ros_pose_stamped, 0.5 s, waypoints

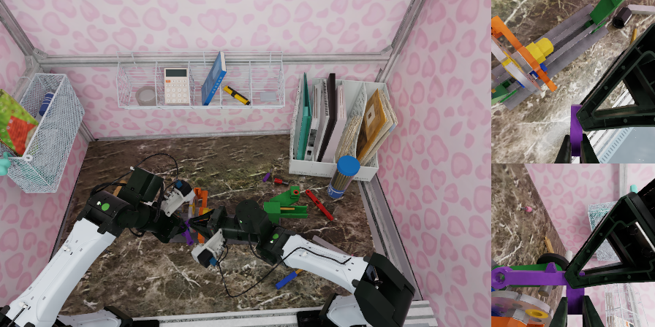R 231 79 250, 27 94 -21, 29 13 95, 15. L 219 106 251, 13 -49 -86, -67 -68 28, 9. Camera -88 -45 979, 57 -3 -82, -5 -100 0
right_pose: {position: {x: 0.2315, y: 0.0789, z: 0.2500}, orientation: {x: 0.200, y: 0.750, z: 0.630, w: 0.009}}
right_gripper: {position: 0.0152}
left_pose: {position: {x: 0.2195, y: 0.1064, z: 0.2507}, orientation: {x: 0.905, y: -0.336, z: 0.153, w: 0.213}}
left_gripper: {position: 0.0087}

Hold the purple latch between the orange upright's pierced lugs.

right_pose: {position: {x: 0.2315, y: 0.0787, z: 0.2497}, orientation: {x: 0.206, y: 0.747, z: 0.632, w: 0.010}}
right_gripper: {position: 0.0330}
left_pose: {position: {x: 0.2194, y: 0.1063, z: 0.2506}, orientation: {x: 0.904, y: -0.339, z: 0.149, w: 0.214}}
left_gripper: {position: 0.0000}
